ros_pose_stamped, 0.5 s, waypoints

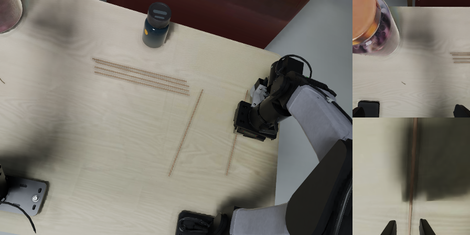R 258 -270 39, -2 1 -100, -9 -100 -1, 25. L 279 301 306, 46 1 -89, 2 -100 -1, 92. Camera -7 7 702, 36 -14 -92, 18 -96 22
right_pose: {position: {x: 0.2581, y: -0.2702, z: 0.0391}, orientation: {x: -0.999, y: 0.047, z: 0.008, w: 0.006}}
right_gripper: {position: 0.0248}
left_pose: {position: {x: 0.2788, y: 0.3013, z: 0.3062}, orientation: {x: -0.971, y: -0.009, z: -0.237, w: 0.005}}
left_gripper: {position: 0.0920}

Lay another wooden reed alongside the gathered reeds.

right_pose: {position: {x: 0.2614, y: -0.2730, z: 0.0150}, orientation: {x: -0.998, y: 0.067, z: -0.010, w: 0.003}}
right_gripper: {position: 0.0260}
